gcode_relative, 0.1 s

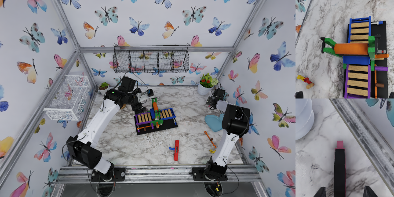R 518 -483 48, 61 -35 -71, -50 -87 0, 44. L 334 87 287, 38 -55 -74, -92 -27 -28, 94. Camera -117 68 881, 63 0 -78, -1 -100 0

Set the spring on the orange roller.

T1 G91 G1 X2.7 Y-1.5 Z-0.8 A0.0 B-0.2 C0.0 S44.4
T2 G91 G1 X0.0 Y0.0 Z0.0 A0.0 B0.0 C0.0 S94.8
